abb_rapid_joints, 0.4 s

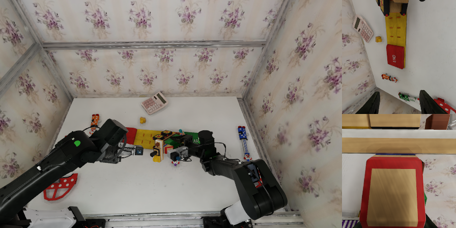R joints 19 87 30 32 -38 -78, 327 -83 124, 48 81 -32, 54 1 84, 52. L joints -47 74 80 -68 -21 55, 243 135 251, 56 -8 -82, -81 11 -57, 55. Camera -126 -59 878, 65 -2 -76, -2 -100 1
T_ROB_R: MoveAbsJ [18.7,87.5,30.5,32.1,-38.1,-78.2], vmax, fine, tool0;
T_ROB_R: g_MoveTo 51.8;
T_ROB_L: MoveAbsJ [-46.6,73.9,80.0,-68.4,-20.7,55.3], vmax, fine, tool0;
T_ROB_L: g_MoveTo 55.0;

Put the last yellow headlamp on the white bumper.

T_ROB_R: MoveAbsJ [18.6,86.3,29.1,35.9,-35.4,-76.6], vmax, fine, tool0;
T_ROB_R: g_MoveTo 10.6;
T_ROB_L: MoveAbsJ [-35.3,76.7,73.4,-52.3,-10.1,46.1], vmax, fine, tool0;
T_ROB_L: g_MoveTo 55.7;
